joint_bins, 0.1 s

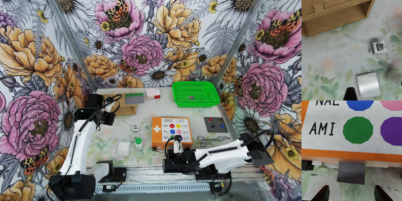R joints 91 78 46 -52 40 89, 102 -78 106, 64 9 -77, 3 -99 -10, 60. L joints 1 63 69 -68 8 15, 253 291 237, 46 -12 -88, -25 -97 0, 0. Camera -155 65 881, 65 -2 -76, -2 -100 0

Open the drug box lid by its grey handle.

126 131 128 128 128 128 160 128 128 128 128 128 128 0
